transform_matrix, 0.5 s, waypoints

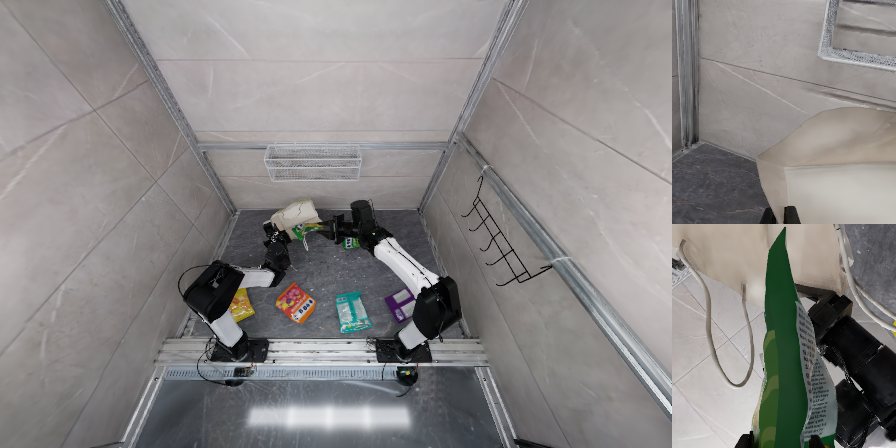R 355 7 319, 30 91 -29, -64 -4 -77, 24. L 436 216 225, 93 36 7, 34 -93 15, 3. Camera -118 -56 906, 64 0 -77, 0 -100 0
right matrix: 0.709 -0.637 0.301 0.355 -0.418 -0.036 0.908 0.007 -0.568 -0.770 -0.292 0.319; gripper: 0.024
left matrix: -0.115 0.344 0.932 0.436 0.117 -0.927 0.357 0.216 0.986 0.150 0.067 0.225; gripper: 0.003

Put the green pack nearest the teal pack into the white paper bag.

right matrix: 0.788 -0.566 0.241 0.359 -0.310 -0.028 0.950 0.015 -0.531 -0.824 -0.197 0.335; gripper: 0.000
left matrix: -0.118 0.352 0.929 0.435 0.106 -0.925 0.364 0.213 0.987 0.141 0.071 0.226; gripper: 0.000
